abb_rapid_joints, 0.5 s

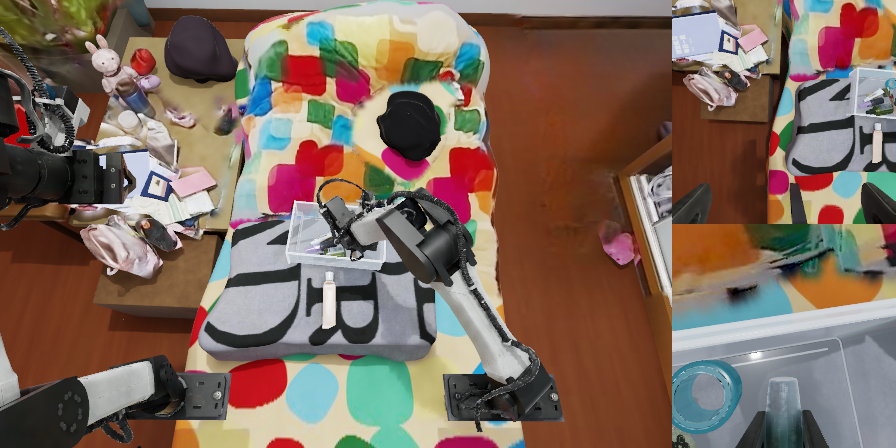R joints 39 152 88 -12 28 49, 417 -74 21, 47 -22 -85, -26 -96 10, 22. L joints 14 77 98 -84 6 12, 273 357 493, 48 0 -88, 1 -100 1, 94. Camera -32 7 964, 45 0 -89, 0 -100 1
T_ROB_R: MoveAbsJ [38.9,151.6,88.1,-11.6,27.5,48.6], vmax, fine, tool0;
T_ROB_R: g_MoveTo 22.3;
T_ROB_L: MoveAbsJ [13.5,76.8,98.4,-84.1,6.4,11.6], vmax, fine, tool0;
T_ROB_L: g_MoveTo 94.0;

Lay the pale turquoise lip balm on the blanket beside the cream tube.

T_ROB_R: MoveAbsJ [38.9,143.1,86.1,-18.3,27.6,48.6], vmax, fine, tool0;
T_ROB_R: g_MoveTo 17.6;
